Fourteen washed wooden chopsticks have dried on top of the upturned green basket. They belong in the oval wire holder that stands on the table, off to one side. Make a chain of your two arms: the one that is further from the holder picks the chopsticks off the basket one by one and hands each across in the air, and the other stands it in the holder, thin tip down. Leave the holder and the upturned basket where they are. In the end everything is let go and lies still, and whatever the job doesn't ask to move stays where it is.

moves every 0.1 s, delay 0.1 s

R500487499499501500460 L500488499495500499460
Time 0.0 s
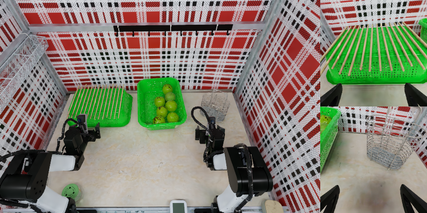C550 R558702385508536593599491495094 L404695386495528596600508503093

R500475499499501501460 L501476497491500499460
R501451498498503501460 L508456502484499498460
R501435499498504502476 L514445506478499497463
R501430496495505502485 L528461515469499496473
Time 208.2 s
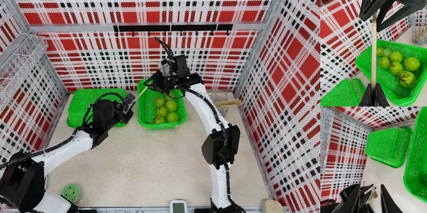C550 R480644403418547534555580523029 L466659391549525584574540445006

R500504506
R499503504
hold
R499498500
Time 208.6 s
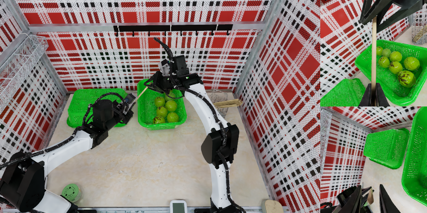C550 R480646404420547536557579522026 L466659391549525583573539445006

R500497500501500501475
R500498499501500501475
R500498499500499500491
R500498499500499501493
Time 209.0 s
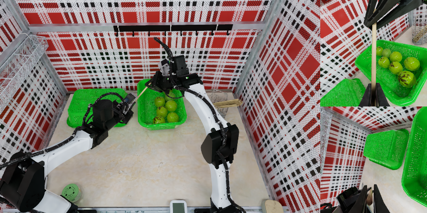C550 R480646405420547536557579522008 L466659391549525584574539445006

R500498499500499501493
R500498499500499501493
R500498499
R500498499
R500498499
R500498499
hold
R500499498
R499498498
R499499498
R499499498
R499499498
R499499498
R499499498
hold
L500501500499500500516
L500501500499500500516
L500501500499500500512
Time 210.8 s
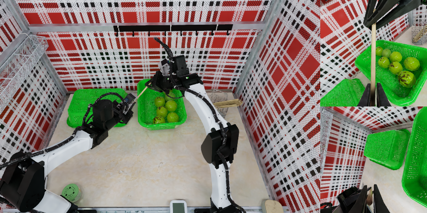C550 R480645405419546535555580523008 L466659391550525583573539444014

R502502500 L499499502
R503503501500503497493 L499497502
R503503502500503497493 L499497502
R510500502501503496493 L498493498
R517498502503504495493 L497488494
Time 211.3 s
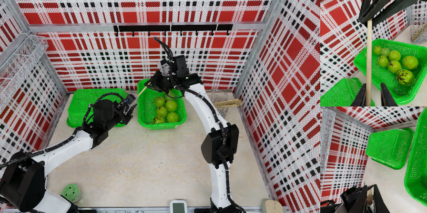C550 R480645404418545534554581524008 L467660391550527583573539444020

R531492501506505492493 L494483489501498499500
R543485499509506489493 L492475485502498498500
R562477500513508486493 L483471485501496497525
R573474500515509484493 L476473487499494497525
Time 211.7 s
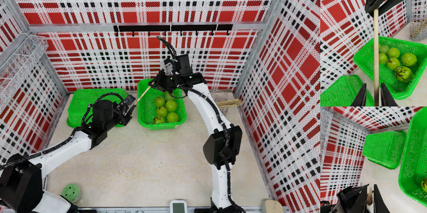C550 R486643404421548539559577525008 L465660388549529582573539443026

R579475499516509481493 L468482492496492497513
R580477498516509480493 L464489497494490497500
R578480498516508479493 L461491500493489497500
R578479498516508479493 L462490499493490497500
